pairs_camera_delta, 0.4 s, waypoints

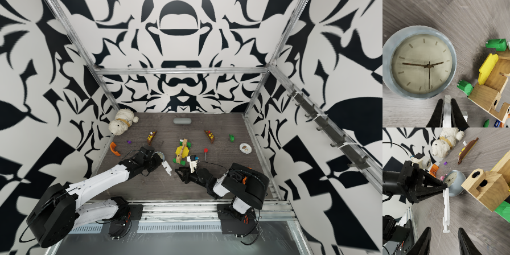R -72 252 715, -87 -20 46, 46 4 89, 34. L -194 215 768, 34 15 93, 72 -67 -16, 8. Camera 801, 1 -63 -78

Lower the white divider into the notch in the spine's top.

R: position x=+0 y=+0 z=+0 rotation rx=+0.0 ry=+0.1 rz=-0.1 grip=+1 | L: position x=+20 y=-10 z=-11 rotation rx=+2.9 ry=+4.7 rz=-5.4 grip=-8
